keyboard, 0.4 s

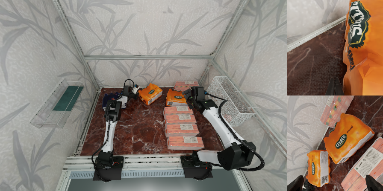R 326 634 502, 6 65 76, 49 64 -59, 92. L -61 866 739, 59 52 62, 75 -6 -66, 0. Camera 901, -1 77 64, 100 1 0

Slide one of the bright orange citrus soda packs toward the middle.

L> d16 r4 s35 i1 q3
